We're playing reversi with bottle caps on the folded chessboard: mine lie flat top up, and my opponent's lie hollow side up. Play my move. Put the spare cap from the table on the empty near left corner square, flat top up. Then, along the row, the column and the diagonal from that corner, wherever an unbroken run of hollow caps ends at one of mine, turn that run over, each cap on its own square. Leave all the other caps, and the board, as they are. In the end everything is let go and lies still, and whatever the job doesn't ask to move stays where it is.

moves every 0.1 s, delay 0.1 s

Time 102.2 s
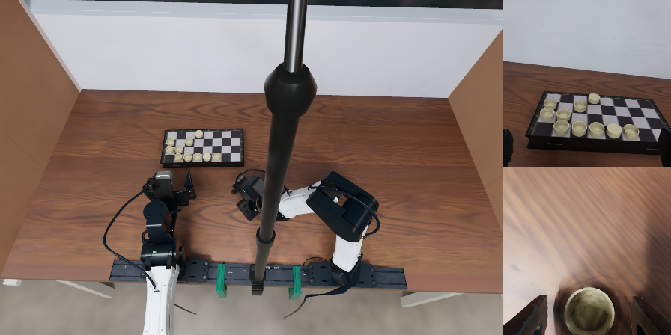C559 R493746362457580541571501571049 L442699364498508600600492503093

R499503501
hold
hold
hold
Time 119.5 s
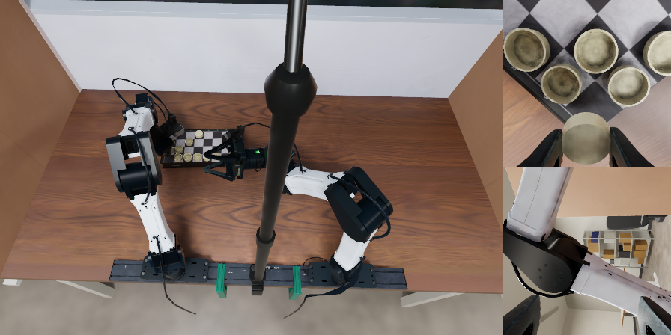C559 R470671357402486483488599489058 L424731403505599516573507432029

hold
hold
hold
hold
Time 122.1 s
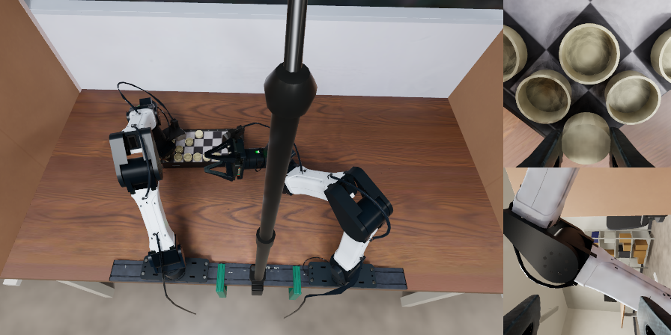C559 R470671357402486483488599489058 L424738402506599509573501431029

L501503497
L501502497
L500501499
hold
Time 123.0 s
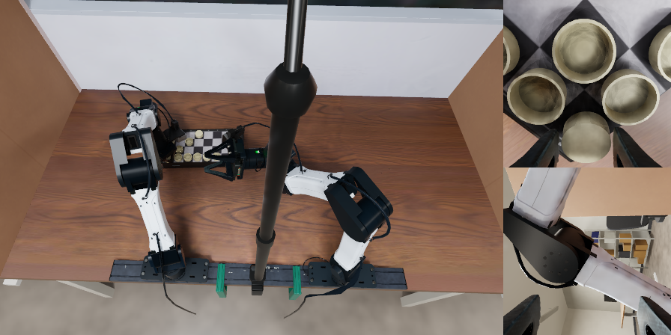C559 R470671357402486483488599489058 L424739401506599508573501431038

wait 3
L500491502503500500500
L500481504505501501500
L499471506508501502500
L498461509511501503500
L498455510513501503500
L498454510513500503500
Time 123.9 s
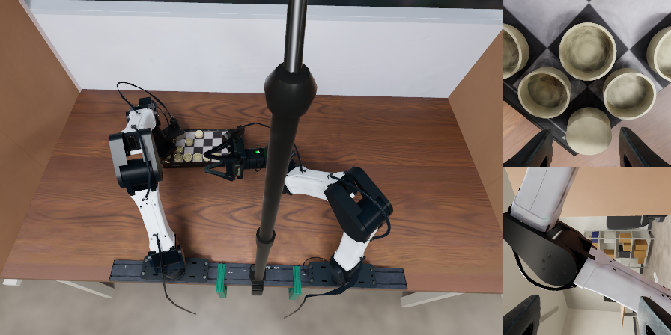C559 R470671357402486483488599489058 L424735402506599511573504431042

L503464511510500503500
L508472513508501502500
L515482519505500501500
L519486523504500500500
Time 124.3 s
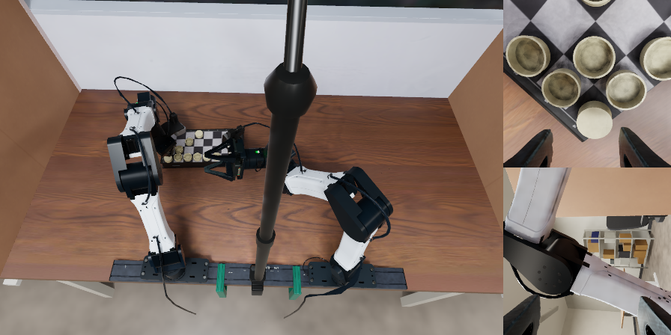C559 R470671357402486483488599489058 L425730403505599516572508431042

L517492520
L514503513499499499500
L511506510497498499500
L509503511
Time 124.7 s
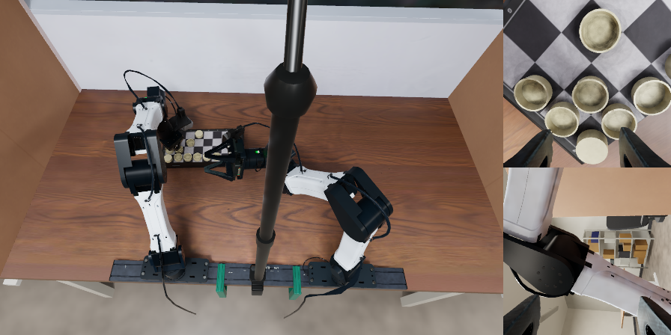C559 R470671357402486483488599489058 L431729409505598517571509430042

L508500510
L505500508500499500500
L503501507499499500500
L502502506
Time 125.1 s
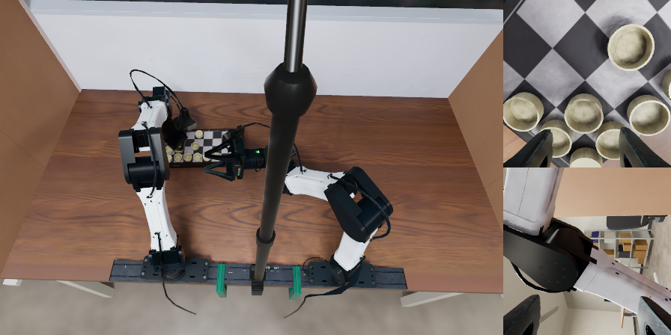C559 R470671357402486483488599489058 L434732411506599515572507431042

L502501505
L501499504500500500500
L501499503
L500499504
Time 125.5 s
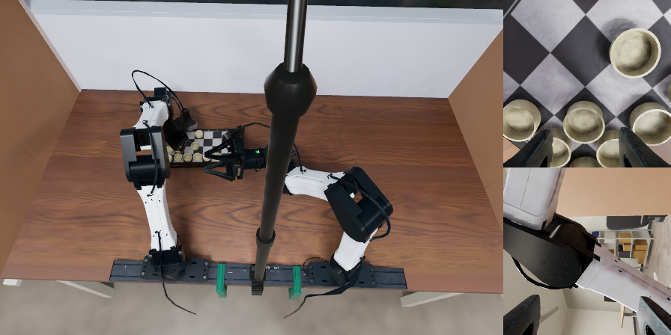C559 R470671357402486483488599489058 L434734411506599514572505431042

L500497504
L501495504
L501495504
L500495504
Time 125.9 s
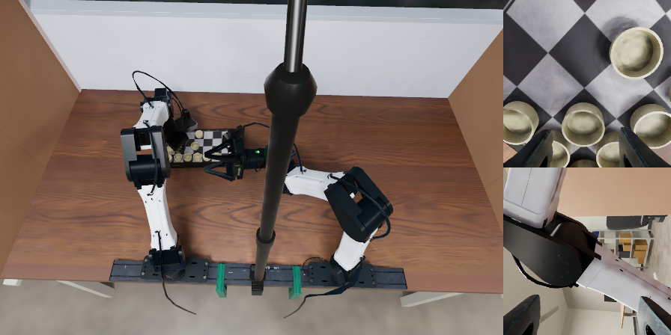C559 R470671357402486483488599489058 L434735411506599513572505431042

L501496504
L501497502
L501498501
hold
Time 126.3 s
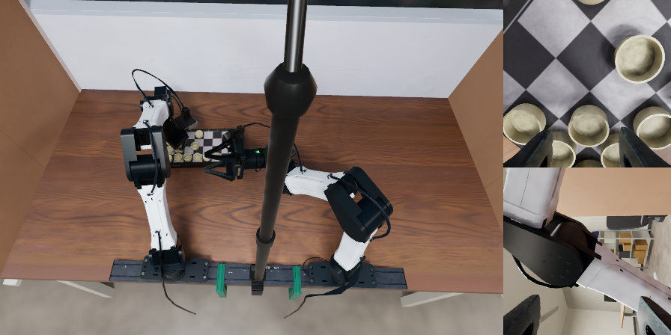C559 R470671357402486483488599489058 L434733412506599515572506431042

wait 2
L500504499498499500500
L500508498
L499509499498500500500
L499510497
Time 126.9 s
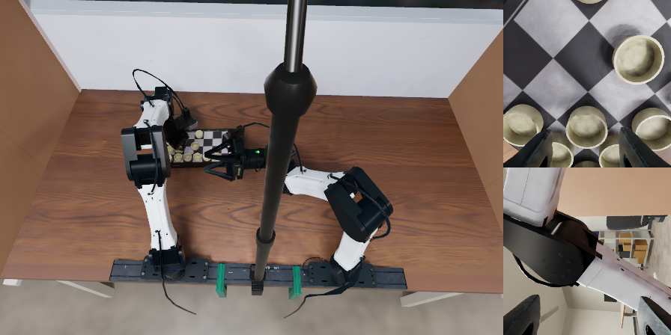C559 R470671357402486483488599489058 L434734412506599513572505431042

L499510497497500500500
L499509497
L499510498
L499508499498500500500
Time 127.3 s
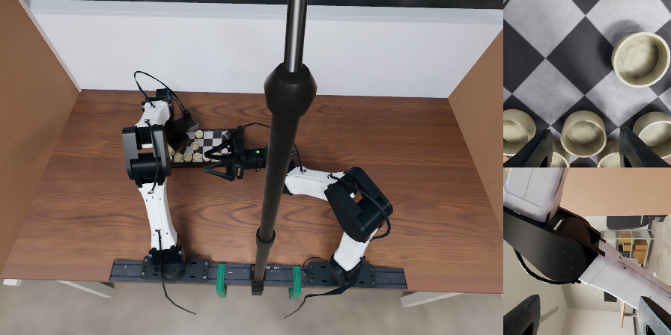C559 R470671357402486483488599489058 L434737411506599511572503431042

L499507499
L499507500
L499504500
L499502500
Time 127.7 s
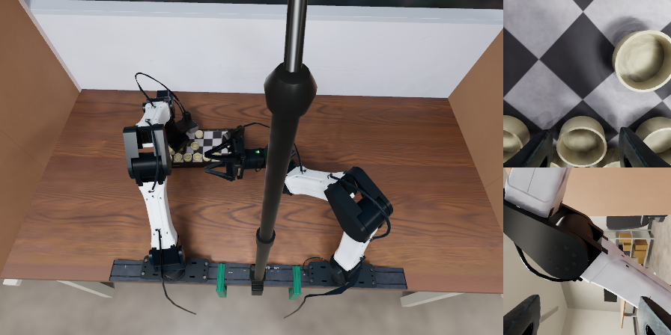C559 R470671357402486483488599489058 L434739411507599509572501431042

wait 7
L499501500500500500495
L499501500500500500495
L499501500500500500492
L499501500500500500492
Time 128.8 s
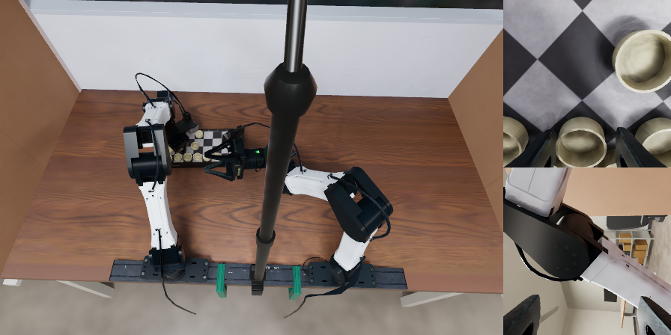C559 R470671357402486483488599489058 L434739411507599509572501431037

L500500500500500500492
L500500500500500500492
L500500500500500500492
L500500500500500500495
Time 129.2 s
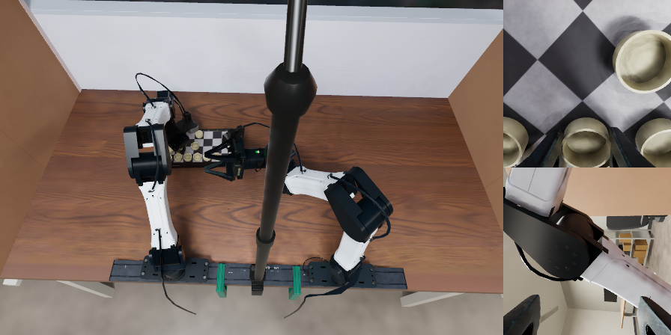C559 R470671357402486483488599489058 L434739411507599509572501431030

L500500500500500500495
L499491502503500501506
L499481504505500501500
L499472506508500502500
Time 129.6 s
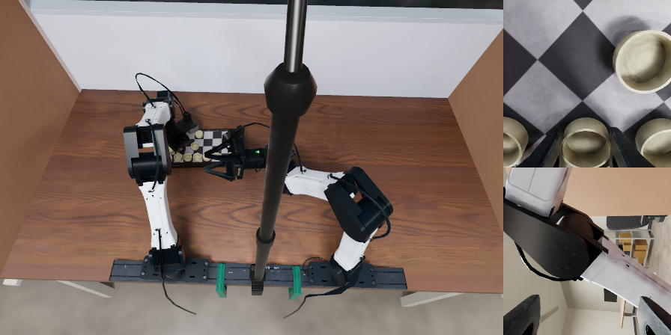C559 R470671357402486483488599489058 L434739411507599509572501431030

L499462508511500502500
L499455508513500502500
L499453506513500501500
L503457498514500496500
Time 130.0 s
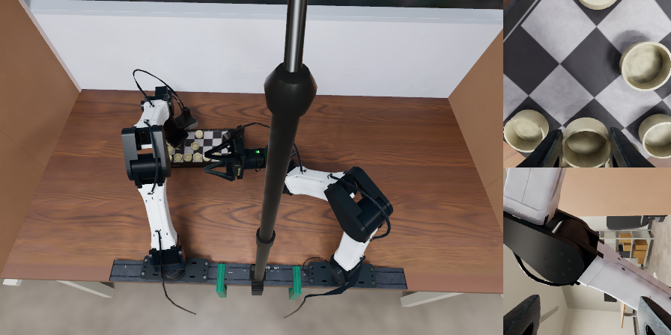C559 R470671357402486483488599489058 L434733414506598517572507431030

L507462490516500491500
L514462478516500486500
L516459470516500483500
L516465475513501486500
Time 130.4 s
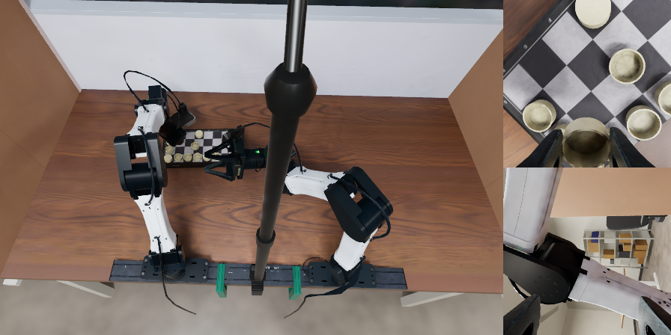C559 R470671357402486483488599489058 L436725411512594531573512433030

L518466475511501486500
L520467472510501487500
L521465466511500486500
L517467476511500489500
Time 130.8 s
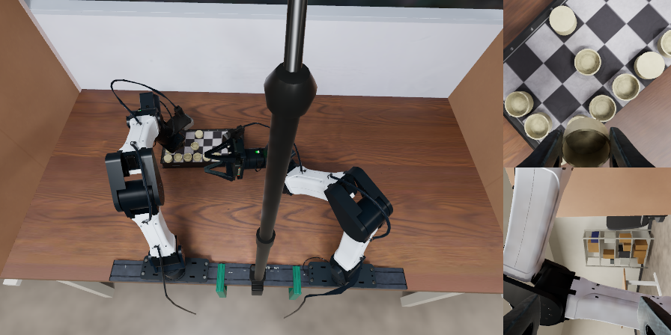C559 R470671357402486483488599489058 L440717402523589539574509434030

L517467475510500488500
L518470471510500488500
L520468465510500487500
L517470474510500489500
